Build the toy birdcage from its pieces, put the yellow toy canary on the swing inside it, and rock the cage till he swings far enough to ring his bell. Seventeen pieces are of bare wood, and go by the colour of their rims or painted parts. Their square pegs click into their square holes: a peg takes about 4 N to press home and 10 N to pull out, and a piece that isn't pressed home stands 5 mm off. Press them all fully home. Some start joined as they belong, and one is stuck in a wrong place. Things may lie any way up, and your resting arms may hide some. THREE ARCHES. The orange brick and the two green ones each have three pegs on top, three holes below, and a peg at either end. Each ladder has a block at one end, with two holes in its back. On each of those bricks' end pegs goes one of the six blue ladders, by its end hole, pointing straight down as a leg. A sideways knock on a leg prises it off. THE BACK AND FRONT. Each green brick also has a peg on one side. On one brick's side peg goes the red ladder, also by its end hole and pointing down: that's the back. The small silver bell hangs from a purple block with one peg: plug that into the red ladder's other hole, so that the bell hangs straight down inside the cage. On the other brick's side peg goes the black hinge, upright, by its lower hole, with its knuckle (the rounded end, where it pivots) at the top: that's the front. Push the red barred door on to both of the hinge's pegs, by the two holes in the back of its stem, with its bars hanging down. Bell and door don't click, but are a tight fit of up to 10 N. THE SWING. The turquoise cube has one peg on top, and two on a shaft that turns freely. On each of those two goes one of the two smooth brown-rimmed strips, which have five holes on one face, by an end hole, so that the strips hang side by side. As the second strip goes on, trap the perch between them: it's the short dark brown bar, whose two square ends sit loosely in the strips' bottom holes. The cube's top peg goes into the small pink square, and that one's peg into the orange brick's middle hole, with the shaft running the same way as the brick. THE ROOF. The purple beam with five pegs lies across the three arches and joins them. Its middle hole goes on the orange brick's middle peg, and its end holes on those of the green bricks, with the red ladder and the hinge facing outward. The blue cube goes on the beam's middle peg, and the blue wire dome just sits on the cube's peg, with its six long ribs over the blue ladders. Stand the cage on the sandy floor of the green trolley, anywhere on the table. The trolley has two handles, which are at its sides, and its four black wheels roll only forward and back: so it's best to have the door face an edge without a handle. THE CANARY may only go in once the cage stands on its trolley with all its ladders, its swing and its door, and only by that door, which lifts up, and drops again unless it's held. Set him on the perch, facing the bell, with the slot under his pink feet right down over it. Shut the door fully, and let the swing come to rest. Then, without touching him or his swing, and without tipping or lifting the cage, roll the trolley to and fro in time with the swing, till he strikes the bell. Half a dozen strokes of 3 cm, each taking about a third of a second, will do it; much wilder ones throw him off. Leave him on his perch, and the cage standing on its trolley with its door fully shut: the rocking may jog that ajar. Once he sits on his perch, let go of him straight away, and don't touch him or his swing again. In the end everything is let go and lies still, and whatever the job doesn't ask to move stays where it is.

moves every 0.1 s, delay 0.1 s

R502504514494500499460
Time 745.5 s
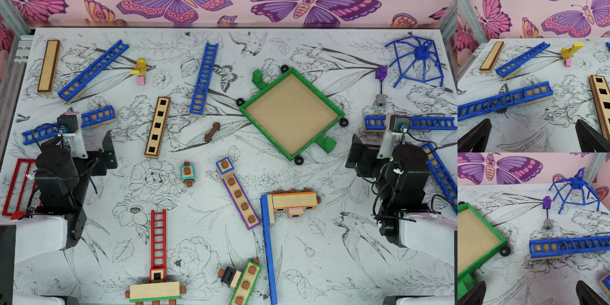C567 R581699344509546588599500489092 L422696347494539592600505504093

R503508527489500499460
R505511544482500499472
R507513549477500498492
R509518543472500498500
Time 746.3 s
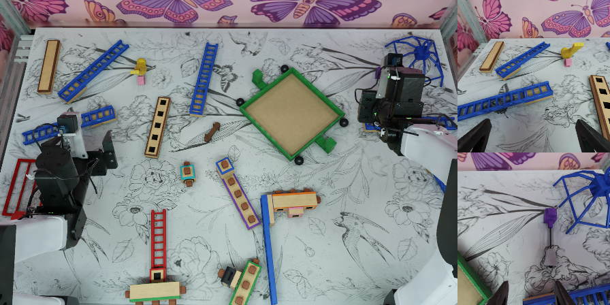C567 R585701372511572569599495489046 L422696347494539592600505504093

R510518505464499502500
R512513501466499503500
R513509499467499504500
R515502506478499505500
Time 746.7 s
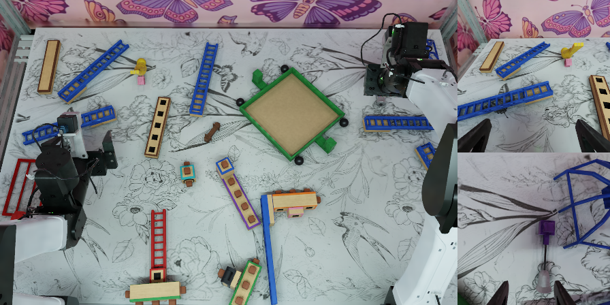C567 R590702383511587548599494489046 L422696347494539592600505504093

R516496514487500506500
R511508510492499505500
R505522510494499504500
R499526500493498503500
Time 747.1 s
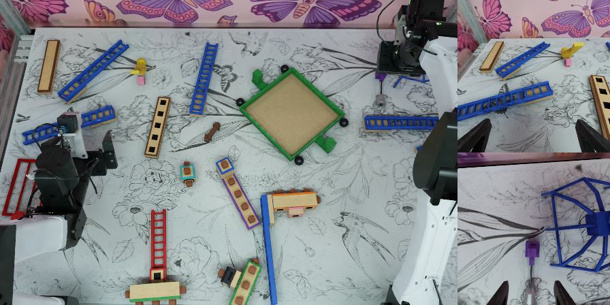C567 R596699391508591541599497488046 L422696347494539592600505504093

R497521497494498502500
R496509497497498502500
R497499499
R498499500
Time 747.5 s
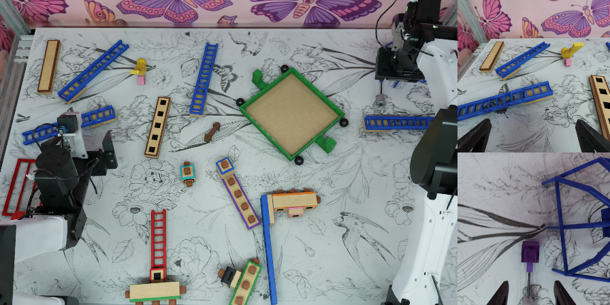C567 R597706391506593537599498488046 L422696347494539592600505504093

R498499500
hold
hold
hold
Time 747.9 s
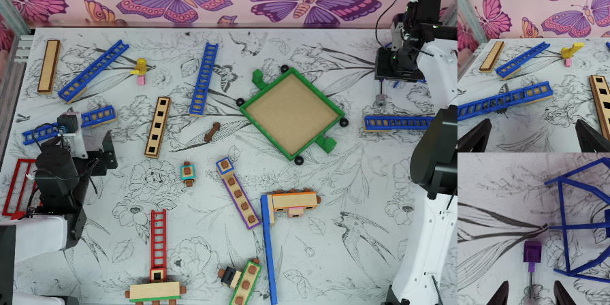C567 R596706391505593537599499489046 L422696347494539592600505504093

hold
hold
hold
hold
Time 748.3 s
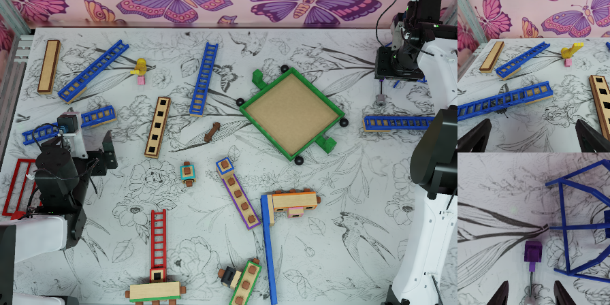C567 R596705391505593537599499489046 L422696347494539592600505504093

R501508505496502501500
R501513510493503501500
R501519511491504502500
R500525499489505502500
R498523486488504502500
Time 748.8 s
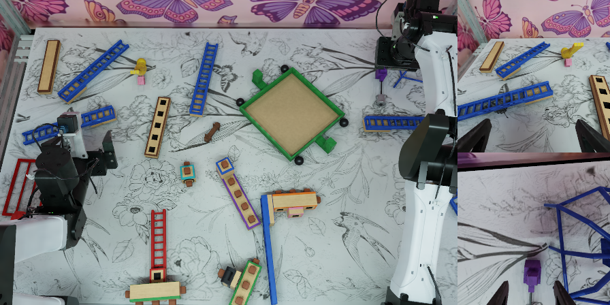C567 R597706399505592538599499489046 L422696347494539592600505504093

R498517481489504502500
R499509486493503501500
R499505493496503501500
R500506496497502500500
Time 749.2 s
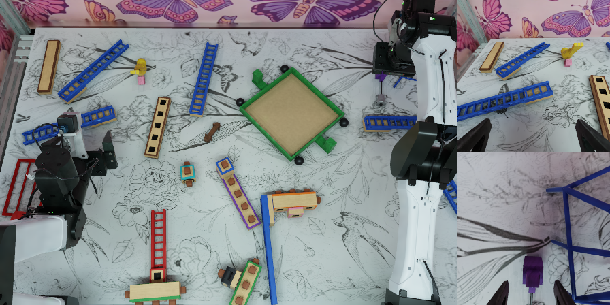C567 R597709396504595531599500487046 L422696347494539592600505504093

R500505497498502500500
R500506498
R500506498
R500504499
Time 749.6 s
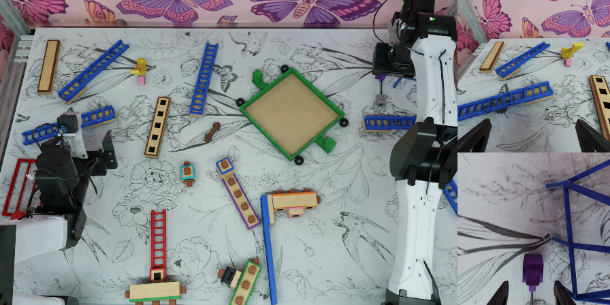C567 R597710395504596529599500486046 L422696347494539592600505504093

hold
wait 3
R499498500500501500500
R499498500
R499498500
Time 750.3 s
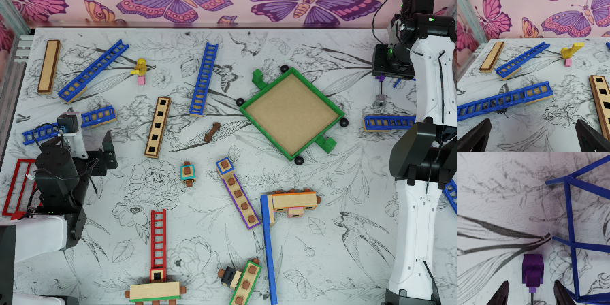C567 R596711395504596529599501485046 L422696347494539592600505504093

R499498500
R499498500
R499497501
R499498501
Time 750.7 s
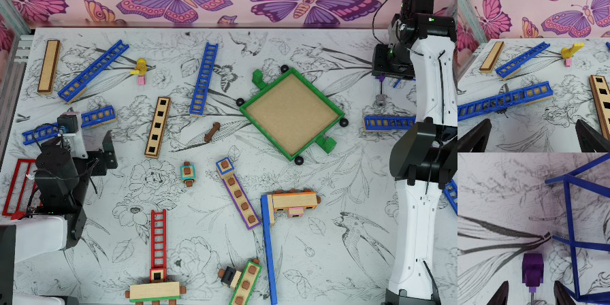C567 R596711394504596529599501484046 L422696347494539592600505504093

R499498501
hold
hold
hold
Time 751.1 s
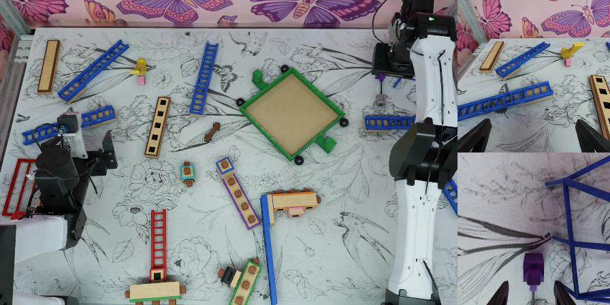C567 R596710395504596529599501484046 L422696347494539592600505504093

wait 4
R500498502501500500500
R501497503502500500500
R501495505503500500500
R501494506505500500500
R501492506506500499500
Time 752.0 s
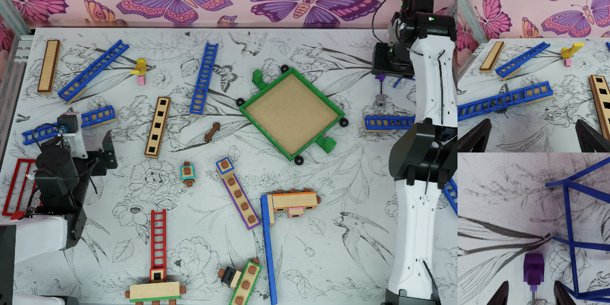C567 R596709395504595530599501484046 L422696347494539592600505504093

R501492505508501499500
R500494499507501500500
R499497491505501500500
R499494490508501500500
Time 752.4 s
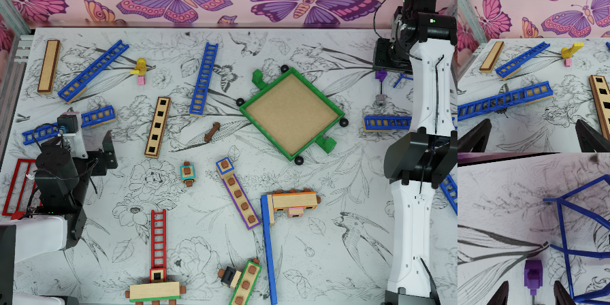C567 R597707397505593535599501484046 L422696347494539592600505504093

R498492488511501499500
R498490484514501499500
R497489479516501498500
R497489473518501498500
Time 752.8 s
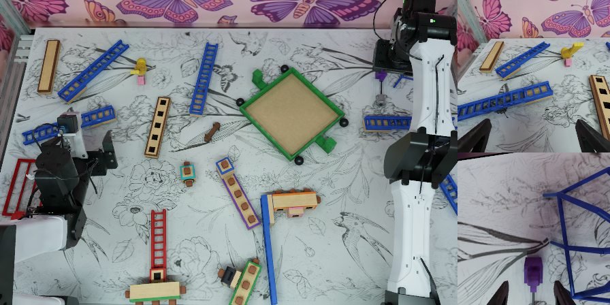C567 R597708397505594534599501483046 L422696347494539592600505504093

R496489467520501498500
R495489462521501498500
R495489458522501498500
R495489455523501498500
R494489454523501498500
R494489454523501498500
R494489454523501498500
R494489454523501498500
R495489454523501498500
R495490454523501498500
R495490454523501498500
R495490454523501498500
R495490454523501498500
R495492453523501498500
R494493453522501498500
R495495453522501498500
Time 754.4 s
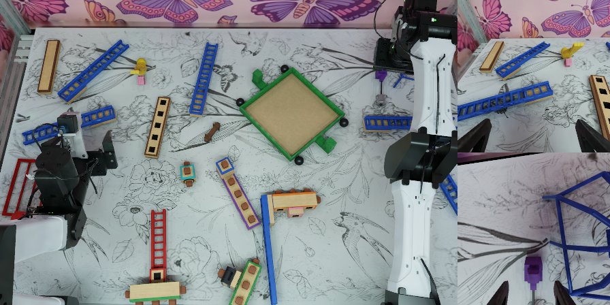C567 R597706397505594535599501483046 L422696347494539592600505504093

R494495453522501498500
R494495453522501498500
R494495453522501498500
R500500501500500500500
R500499502
R501498504501500500500
R501501505
R501505507501500500500
